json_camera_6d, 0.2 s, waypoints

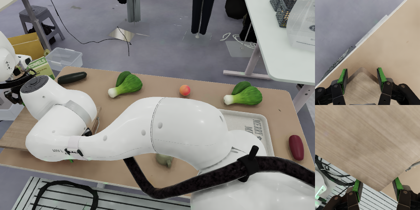R -282 178 749, 3 67 74, 81 -45 38, 53. L -553 -13 919, -2 64 77, 81 -44 39, 54. Camera 744, 0 -66 -75
{"right": {"position": [-0.282, 0.178, 0.749], "rotation": [-0.587, -0.583, 0.561, 0.809, -0.452, 0.376], "gripper": 0.053}, "left": {"position": [-0.553, -0.013, 0.919], "rotation": [-0.589, -0.628, 0.509, 0.808, -0.445, 0.387], "gripper": 0.054}}

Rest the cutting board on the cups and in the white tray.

{"right": {"position": [-0.293, 0.162, 0.747], "rotation": [-0.598, -0.600, 0.531, 0.801, -0.448, 0.396], "gripper": 0.014}, "left": {"position": [-0.538, -0.011, 0.906], "rotation": [-0.590, -0.609, 0.531, 0.808, -0.447, 0.384], "gripper": 0.014}}
